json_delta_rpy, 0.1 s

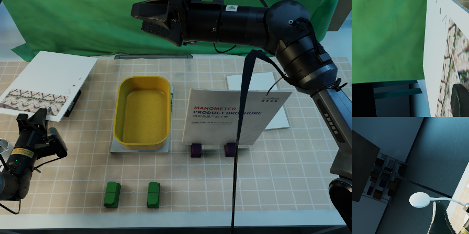R 367 61 442, 25 96 -11, 41 -20 -89, 45. L 374 379 120, 99 0 -16, -16 2 -99, 6. Camera -4 5 732, 52 1 -86, 1 -100 -1

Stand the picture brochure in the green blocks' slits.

{"left": {"position": {"x": 0.1, "y": -0.1, "z": 2.8}, "rotation": {"roll": 0.0, "pitch": -0.6, "yaw": -0.1}, "grip": 0.00}}
